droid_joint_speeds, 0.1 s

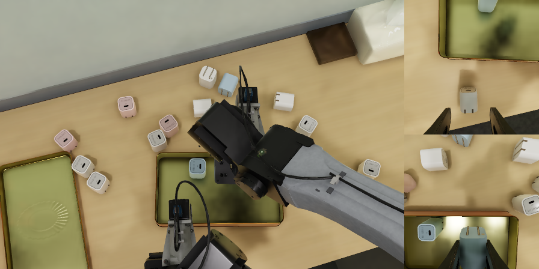R joints 33 93 61 -44 14 47, 298 -83 83, 33 -8 -94, -26 -96 -2, 29. L joints -57 68 40 -45 -14 -42, 162 56 80, 35 -10 -93, -23 -97 2, 47. Camera 111 41 838, 31 -9 -95, -28 -96 0

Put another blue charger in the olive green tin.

[0.01, -0.03, -0.03, 0.01, 0.01, 0.02, 0.79, -0.01, 0.01, -0.02, 0.02, 0.00, -0.01, 0.48]
